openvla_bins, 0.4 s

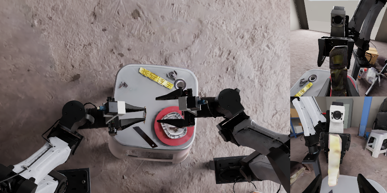R 44 37 884, -100 6 0, -6 -98 19, 61. L -13 51 878, 99 -7 7, 9 96 -25, 26. Camera 1065, 0 -19 -98

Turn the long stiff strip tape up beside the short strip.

127 128 127 128 128 127 166 128 128 128 128 128 129 58
